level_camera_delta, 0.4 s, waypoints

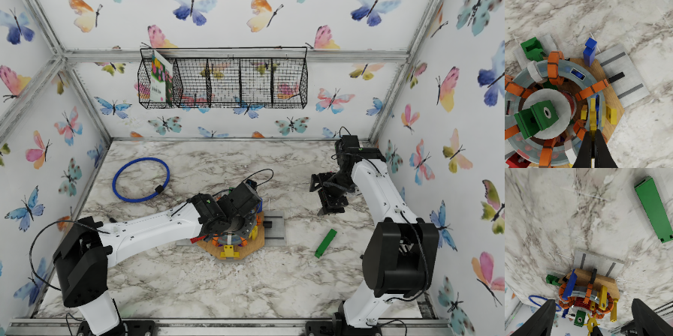R 197 716 452, -32 94 14, 19 20 -96, 77. L -25 741 401, 25 86 45, 88 -1 -47, 5. Camera 883, 0 78 63, 100 0 0

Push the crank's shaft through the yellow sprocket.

R556524473490528483501 L506514499499503502495
